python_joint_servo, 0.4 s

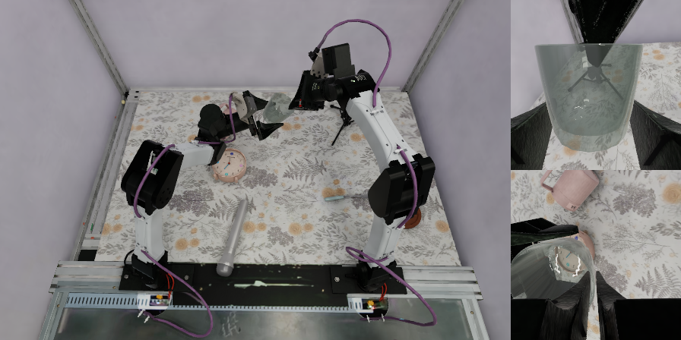R joints 17 108 110 -46 -21 24, 441 -90 258, 55 55 -64, 22 -83 -52, 5. L joints -26 116 68 63 46 2, 432 -40 229, 29 -94 18, -92 -33 -23, 68. Camera -183 -4 945, 51 3 -86, 2 -100 -2
right.servo_j([0.299, 1.883, 1.920, -0.795, -0.369, 0.413])
right.gripper.move(0.005)
left.servo_j([-0.452, 2.019, 1.192, 1.100, 0.802, 0.032])
left.gripper.move(0.068)

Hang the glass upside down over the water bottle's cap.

right.servo_j([0.300, 1.886, 1.922, -0.791, -0.366, 0.413])
right.gripper.move(0.032)
left.servo_j([-0.450, 2.017, 1.194, 1.104, 0.808, 0.022])
left.gripper.move(0.027)
